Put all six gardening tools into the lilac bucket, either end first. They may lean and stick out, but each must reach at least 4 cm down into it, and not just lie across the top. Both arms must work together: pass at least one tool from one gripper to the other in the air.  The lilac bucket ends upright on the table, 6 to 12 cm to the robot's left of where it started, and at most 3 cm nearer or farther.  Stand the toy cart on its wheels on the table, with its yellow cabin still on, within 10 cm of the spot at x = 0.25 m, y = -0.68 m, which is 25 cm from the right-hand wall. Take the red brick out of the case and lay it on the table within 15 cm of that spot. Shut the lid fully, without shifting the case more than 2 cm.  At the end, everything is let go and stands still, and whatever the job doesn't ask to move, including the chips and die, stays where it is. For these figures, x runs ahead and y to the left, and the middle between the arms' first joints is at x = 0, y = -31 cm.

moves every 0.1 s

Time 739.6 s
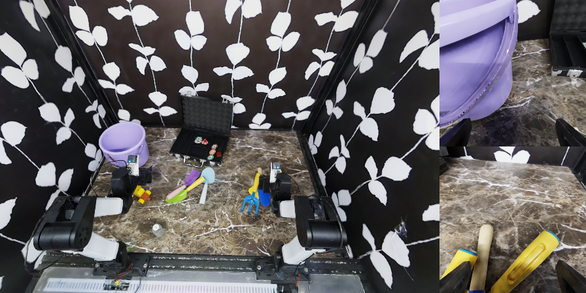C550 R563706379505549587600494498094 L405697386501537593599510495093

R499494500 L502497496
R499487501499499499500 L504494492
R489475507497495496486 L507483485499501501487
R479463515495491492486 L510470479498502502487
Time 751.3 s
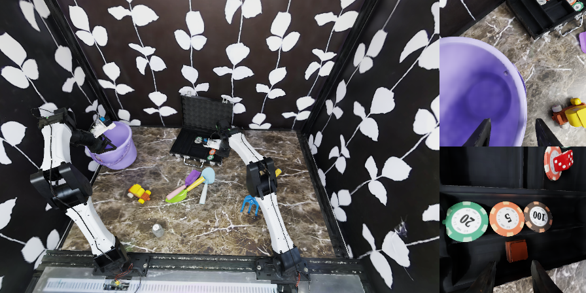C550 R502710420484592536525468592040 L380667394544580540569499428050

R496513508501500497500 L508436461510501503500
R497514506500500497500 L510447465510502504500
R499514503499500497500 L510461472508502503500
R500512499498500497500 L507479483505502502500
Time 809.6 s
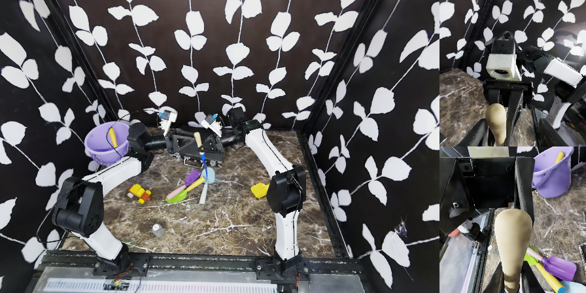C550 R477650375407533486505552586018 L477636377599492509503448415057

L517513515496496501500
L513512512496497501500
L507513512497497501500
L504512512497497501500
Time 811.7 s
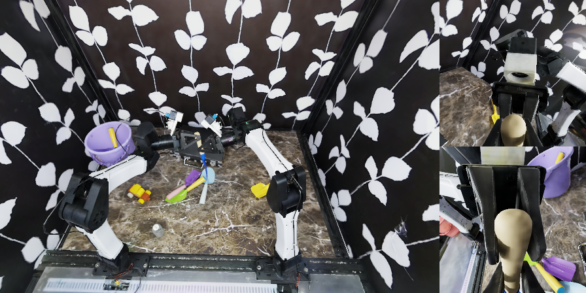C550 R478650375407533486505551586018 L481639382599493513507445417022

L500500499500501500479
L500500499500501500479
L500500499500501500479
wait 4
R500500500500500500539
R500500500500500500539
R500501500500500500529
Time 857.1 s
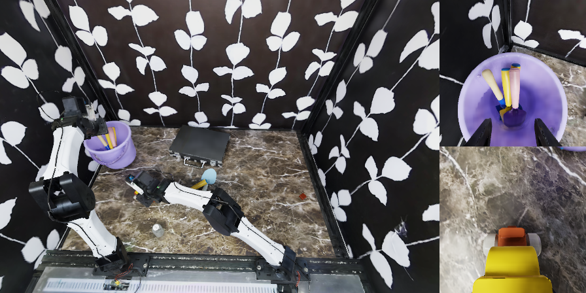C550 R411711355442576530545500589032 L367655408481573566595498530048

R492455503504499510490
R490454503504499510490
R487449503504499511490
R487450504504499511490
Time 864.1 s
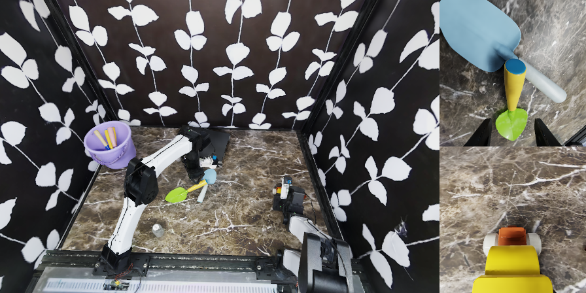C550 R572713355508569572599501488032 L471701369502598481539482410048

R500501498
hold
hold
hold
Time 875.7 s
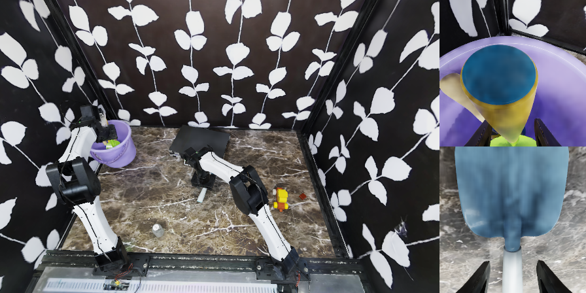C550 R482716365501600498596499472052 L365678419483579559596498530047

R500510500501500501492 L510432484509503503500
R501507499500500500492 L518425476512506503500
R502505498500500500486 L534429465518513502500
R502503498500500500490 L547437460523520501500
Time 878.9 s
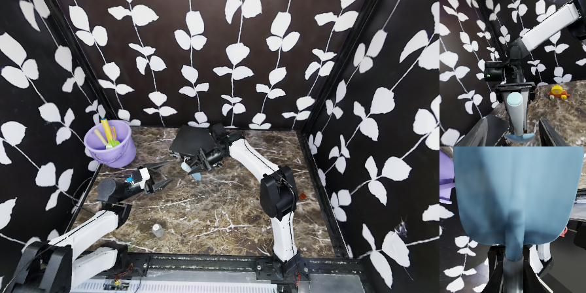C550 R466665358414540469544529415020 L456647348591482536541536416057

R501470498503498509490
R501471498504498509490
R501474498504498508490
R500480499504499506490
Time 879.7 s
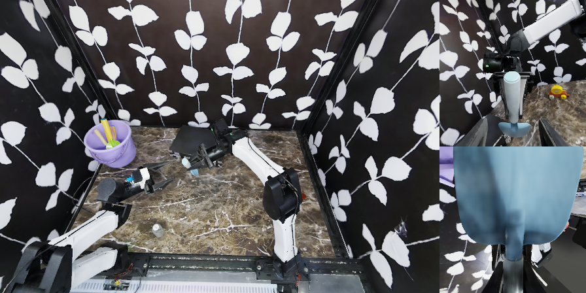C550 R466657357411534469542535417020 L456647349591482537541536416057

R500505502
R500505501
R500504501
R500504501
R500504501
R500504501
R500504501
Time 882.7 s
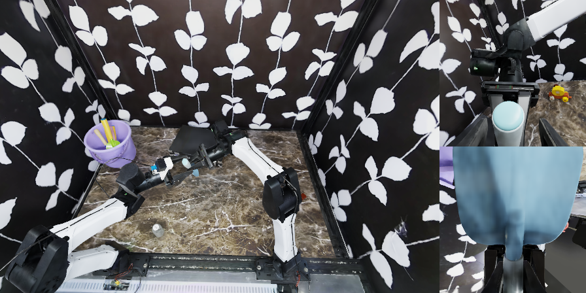C550 R467658357411534469543535416020 L472646355592491539540531414057

L500496504
L500496503
L500497503502499500485
L501498502502499500485
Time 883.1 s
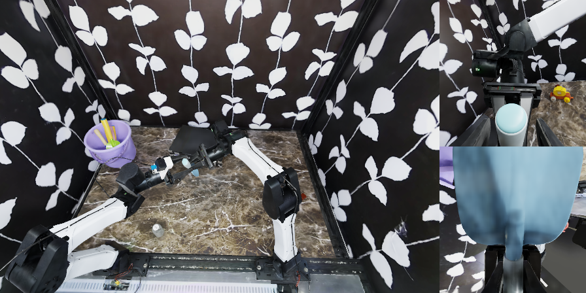C550 R467658357411534469543535416020 L472646356591491540541532414047

L501499502501499500491
hold
L500498500
hold
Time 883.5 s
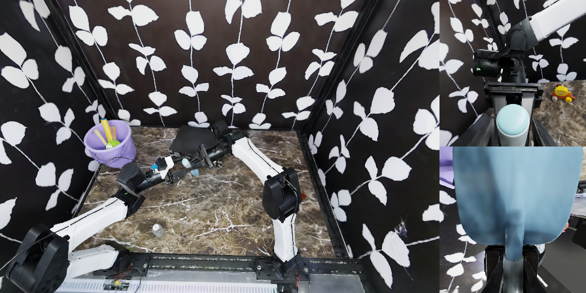C550 R467658357411534469543535416020 L472646356591491541541532415042

L500499499500501499487
L500499499500501499487
L500499499500501500493
hold
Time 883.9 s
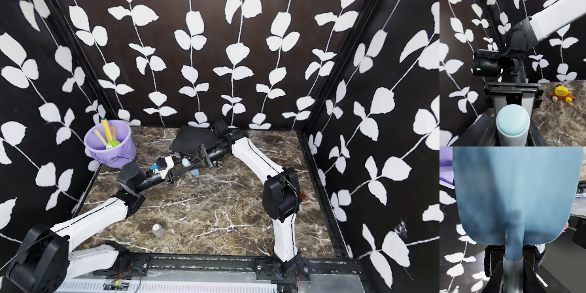C550 R467658357411534469543535416020 L472646356591491541541532415030

hold
hold
L500499499501500500470
L500499499501500500470
L500499500500500500476
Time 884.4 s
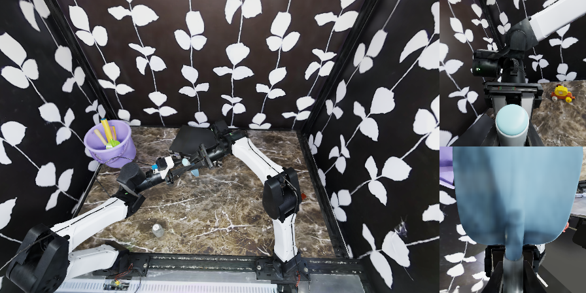C550 R466658357411534469542535416020 L472646356591491540541532415024

L499499500500500499477
L499499500500500499477
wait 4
R500500500500500500537
R500500500500500500537
R500500500500500500528
hold
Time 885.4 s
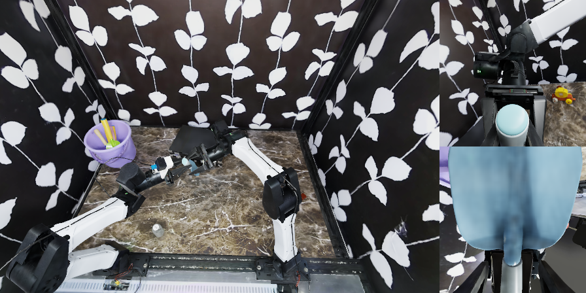C550 R466658357411534469542535416056 L472645356591489540541532415024

L501502500
L501503500
L501505500
L500506501498500502490
R504498502 L494510501494499503490
R508497503 L488514501491498504490
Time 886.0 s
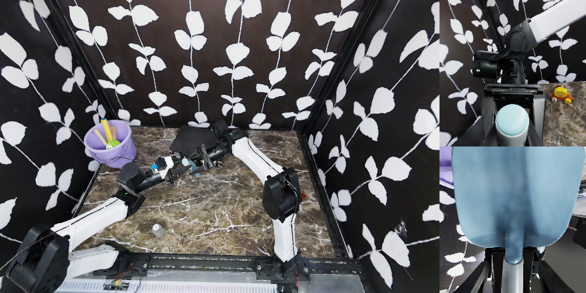C550 R467657357411534469543535416056 L472646356591491540541531414024

R523493504 L467511507486491505490
R536491504 L449507513482485505490
R546492494 L435495525480477505490
R549494481 L433486535479472505490
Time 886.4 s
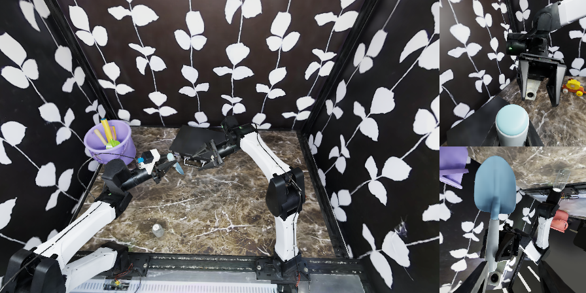C550 R477655360411535472541536416056 L456644363582499557556523420024

R538497473497497500500 L433479542480469505490
R528496471498497501500 L430480544480466505490
R515497479498497502500 L427486544479465506490
R508500486498498501500 L424491546479463506490
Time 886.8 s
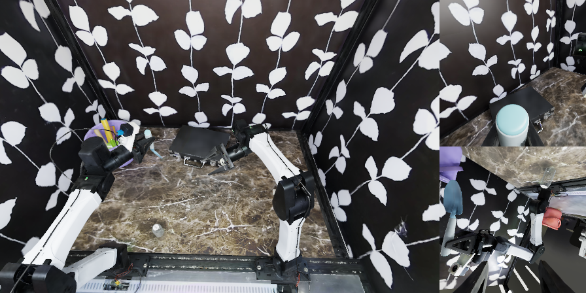C550 R485653354411536471542537417056 L437631376562508578576517437024

R504501492497499501500 L423496545478463506490
R503502494497499501500 L421498543479462507490
R503501495497500501500 L419500540479462507490
R503500495497500501500 L418502538479461508490
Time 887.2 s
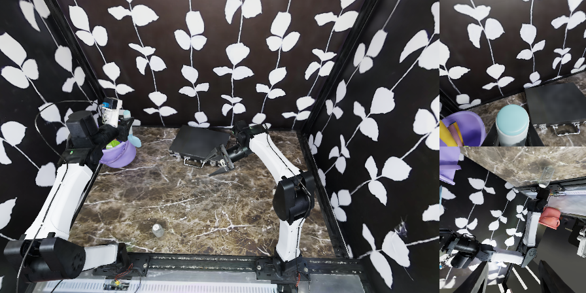C550 R486653353411535470543537418056 L414625394529524593594513467024

R503500496 L419506535478462507490
R502498498 L420509533478462507490
R501498499 L426515532478465505490
L432519531479468504490
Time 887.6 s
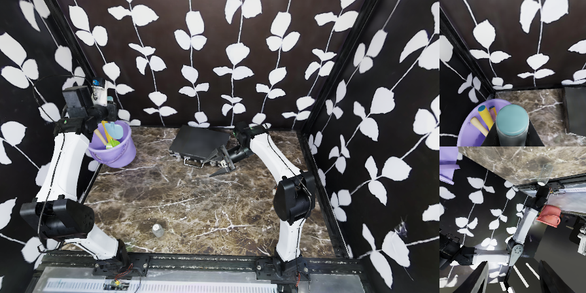C550 R486653352411534469542535417056 L389623412491542590598517502024

L448532528480477501490
L461542525482484499490
L476552516483491497490
L486553512484496496490
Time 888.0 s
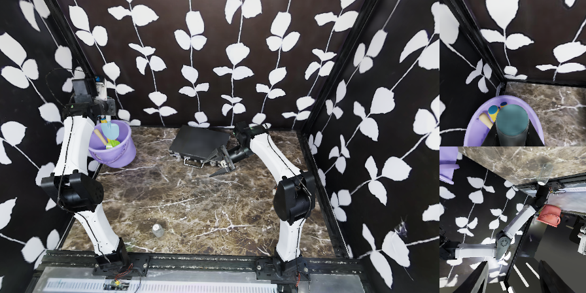C550 R486653352411534469542535417056 L379636423479555581597518513024

L491550507486498496490
L492545506487498497490
L492541504488498497490
L492541504489498497490
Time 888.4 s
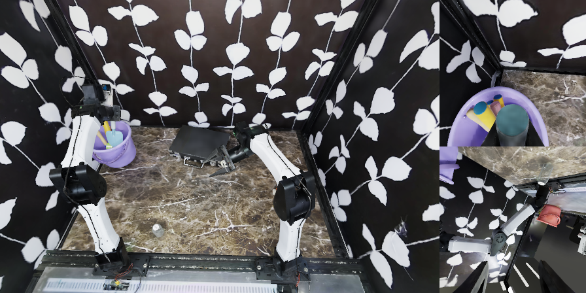C550 R486653352411534469542535417056 L378650427480565573598517512024

L492540503489498497490
L492539503489499497490
L493538503489499497490
L494536503490499497490
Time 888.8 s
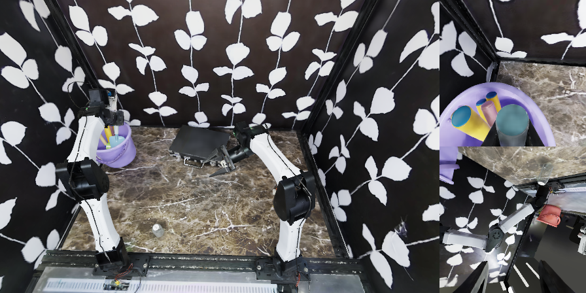C550 R486653352411534469542535417056 L376662429481572567598516511024

L495527501492499497490
L495519500494499498490
L496510498496499499490
L496506498497499499490
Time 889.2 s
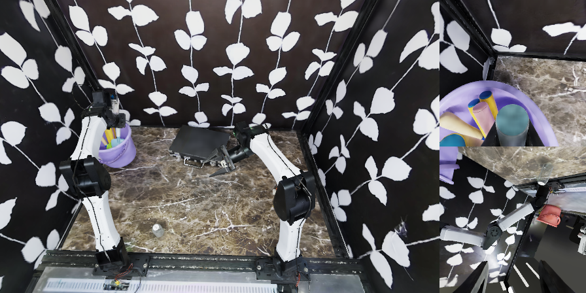C550 R486653352411534469542535417056 L376667430482575564598515511024

L496506497
L496506497
L496505497
L496506497
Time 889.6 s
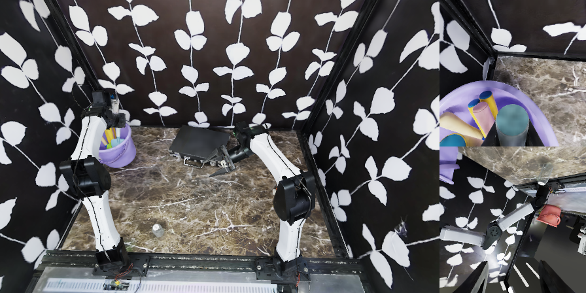C550 R486653352411534469542535417056 L376667430482575564598514511024

L496506497
L497505498
L499503498
hold
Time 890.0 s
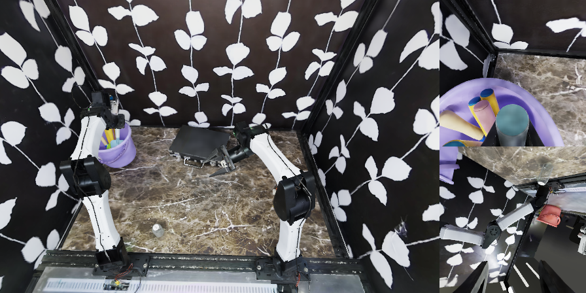C550 R486653352411534469542535417056 L375668430482576562598514512024

hold
hold
L501499500500501501525
L501499500500501501525
L501499500500501500521
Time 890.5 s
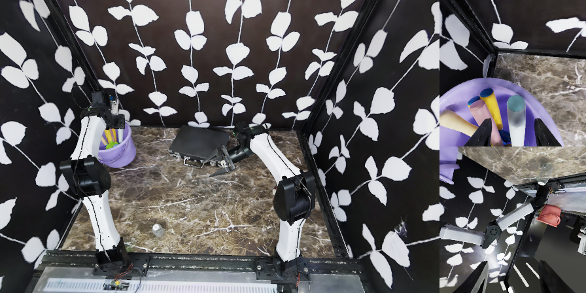C550 R486653352411534469542535417056 L375668430482576562598514512048

hold
hold
hold
hold
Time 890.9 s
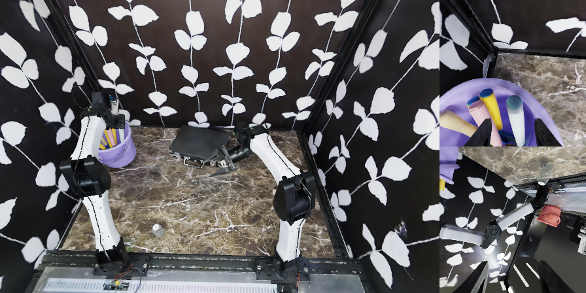C550 R486653352411534469542535417056 L375668430482576562598514512048

hold
L500495498
L501492496501500501500
L502481490503500501500
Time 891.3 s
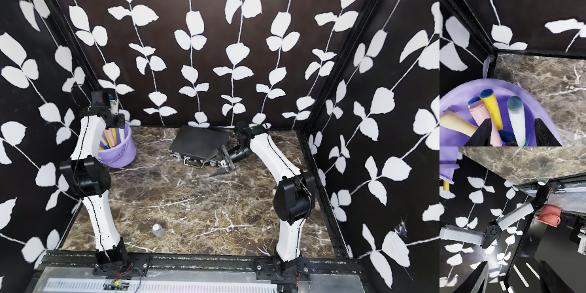C550 R486653352411534469542536417056 L375667430482576562598514511048

L503471484505499501500
L506458472507499502500
L508444464510499502500
L509446458511499502500
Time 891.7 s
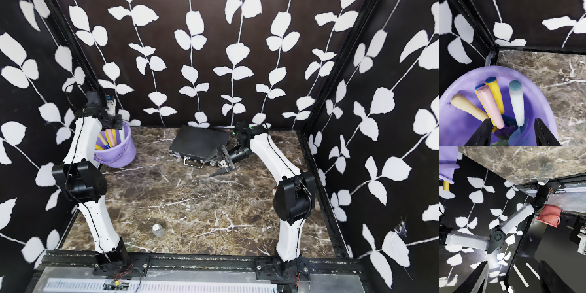C550 R486653352411534469542536417056 L377660421482575563598514511048

L510454457511499502500
L508472466508499502500
L506483477505499501500
L503490491504499501500
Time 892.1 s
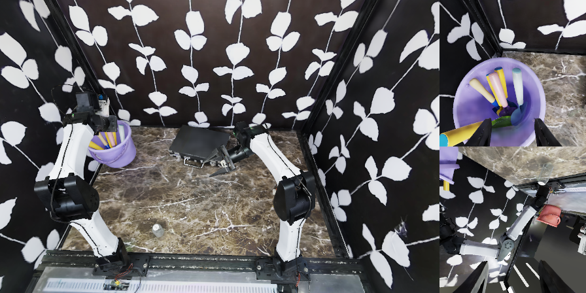C550 R486653352411534469542536417056 L379651410481571568598515512048

L501495496503499501500
L501495498503499501500
L501493498503499501500
L501491498504499501500
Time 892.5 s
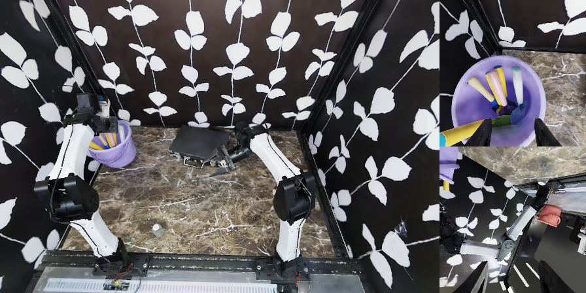C550 R486653352411534469542536417056 L379652410481572567598515512048

L501491498504499501500
L500492498503499501500
L500492499503499500500
L499496500
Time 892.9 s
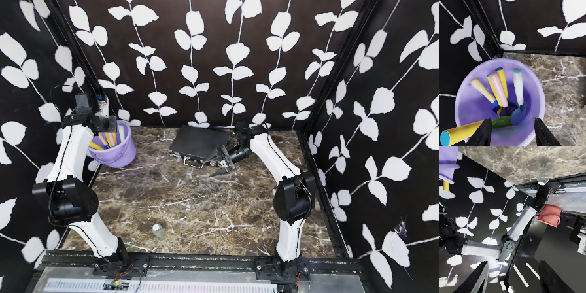C550 R486653352411534469542536417056 L379650409481569569598515513048

hold
hold
L500503499
hold
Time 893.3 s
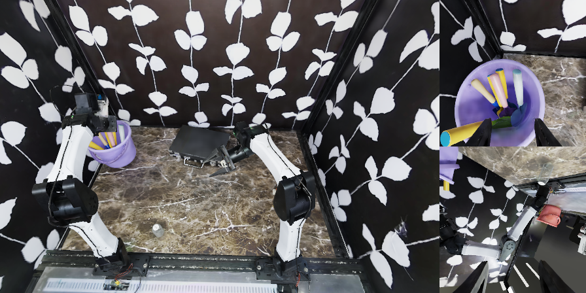C550 R486653352411534469542536417056 L379650410481569570598514513048

hold
hold
hold
hold
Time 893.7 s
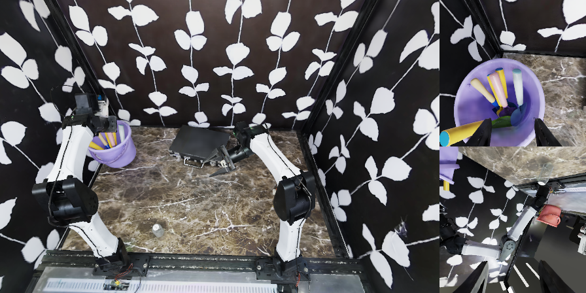C550 R486653352411534469542536417056 L379650409481569569598514513048

hold
hold
hold
hold
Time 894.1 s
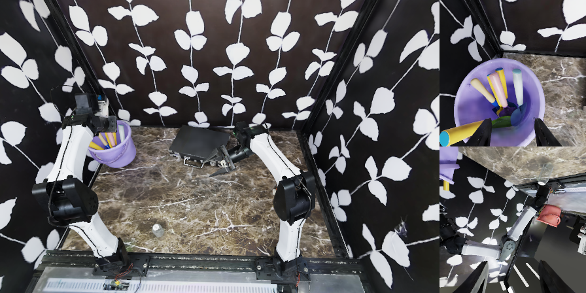C550 R486653352411534469542536417056 L379650409481569569598514513048

hold
hold
hold
hold
